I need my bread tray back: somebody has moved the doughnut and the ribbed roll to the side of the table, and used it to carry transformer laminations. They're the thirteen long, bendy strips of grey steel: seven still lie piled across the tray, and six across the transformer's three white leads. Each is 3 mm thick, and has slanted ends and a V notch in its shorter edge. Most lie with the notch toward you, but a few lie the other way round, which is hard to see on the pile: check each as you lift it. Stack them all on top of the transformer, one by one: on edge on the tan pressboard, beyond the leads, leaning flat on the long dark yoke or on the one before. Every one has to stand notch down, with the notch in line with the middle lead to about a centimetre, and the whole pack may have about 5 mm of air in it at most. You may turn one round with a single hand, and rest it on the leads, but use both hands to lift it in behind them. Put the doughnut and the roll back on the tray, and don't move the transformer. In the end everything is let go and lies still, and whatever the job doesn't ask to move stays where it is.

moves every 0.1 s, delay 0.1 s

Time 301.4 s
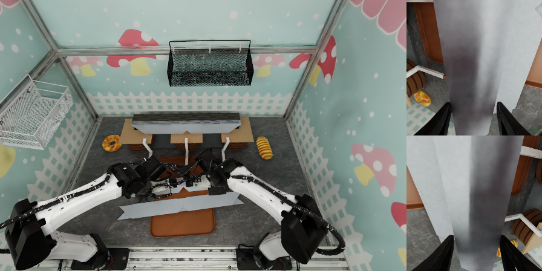C551 R518693347500591541489459591059 L454691342501592539512538408059

R500462550526502501500 L499461556526503503500
R500463550525502501500 L499463557526503503500
R500464551525503500500 L499465558525503503500
R500466552524503499500 L500467559524503503500
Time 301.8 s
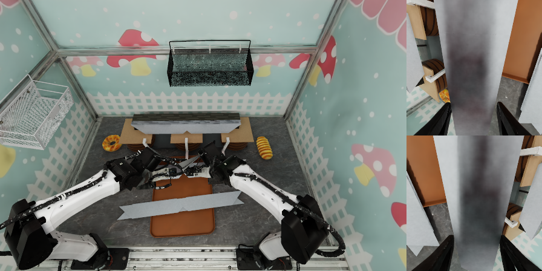C551 R518687361498581559493441581059 L454684357502583556508556418059

R500467553524503499500 L500467560524503503500
R501466554524503499500 L501466560524503503500
R501464553525503499500 L501464560525503503500
R500463554527503499500 L501463560527502503500
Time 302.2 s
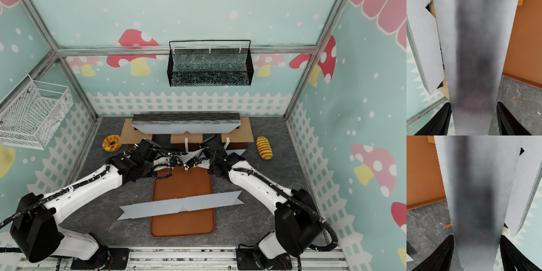C551 R518685372499573568495432573059 L454683370503575566505566425059

R500462555529503499500 L501461560529502503500
R500463549527503499500 L500462554527502502500
R500464544529503499500 L500464547529501502500
R499466539531502499500 L500466542531501502500
